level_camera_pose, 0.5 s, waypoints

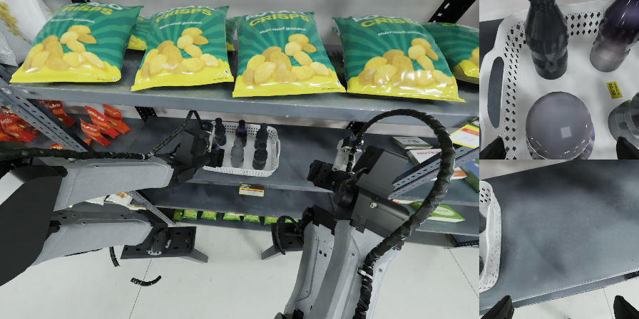R 276 398 254, 19 63 75, 96 6 -29, 81. L -98 469 385, 19 59 78, 97 1 -25, 85. Camera 561, 2 81 59, 100 -2 0
R569600314519563575596506471081 L475617346519559578597501475085

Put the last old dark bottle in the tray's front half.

L457612327517568572597500477086
